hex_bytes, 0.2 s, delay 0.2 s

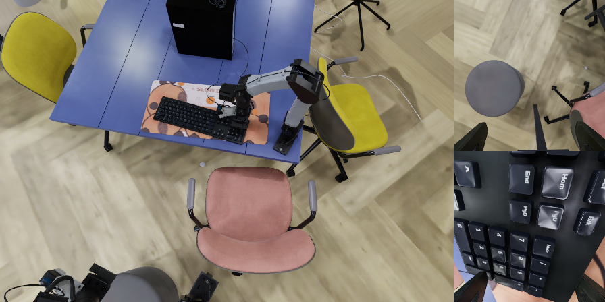R 65 1047 514, -2 98 -21, 20 21 96, 89. L -380 778 -111, -40 89 24, 53 1 85, 92. Camera 1074, 0 94 34, 100 0 0

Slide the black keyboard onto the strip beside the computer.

8126CF8497F783C8CD092800800800800800800000
